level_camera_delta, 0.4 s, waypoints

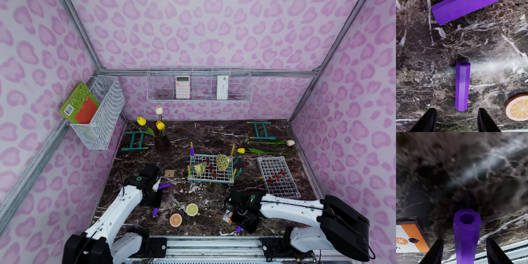R 182 871 164, -10 99 -14, 82 0 -58, 46. L -217 816 250, -3 100 6, 99 3 -14, 44. Camera 886, -1 77 63, 100 1 0

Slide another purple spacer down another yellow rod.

R500500500500500500499 L502515487493500498501
